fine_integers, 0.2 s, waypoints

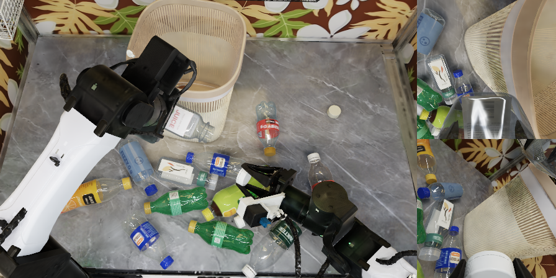R 220 -55 210, 55 81 -21, 61 -21 76, 39. L 317 116 308, 47 -5 -88, 79 -42 44, 52. Camera -20 20 912, 42 0 -91, 2 -100 1
22032,-5537,21006,-14322,-19352,-19346,3901,31742,11566,30771,23614,14802,5475,5172

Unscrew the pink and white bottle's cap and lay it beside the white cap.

25176,-8614,18946,-16934,-19756,-16310,0,36224,11934,37052,21215,14165,6726,1135
